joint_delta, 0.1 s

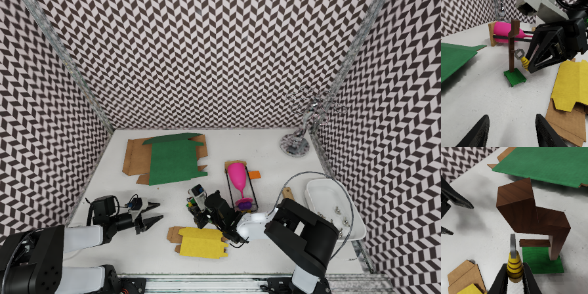R joints 53 104 39 35 -6 15, 260 63 52, 43 75 -50, 74 -62 -28, 17. L joints 11 83 14 19 69 48, 241 190 67, 39 -88 -27, -91 -41 2, 50. Camera -42 -53 797, 64 0 -77, 0 -100 -1

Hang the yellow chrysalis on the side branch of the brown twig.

R500499502505499499497 L499498503502499500501
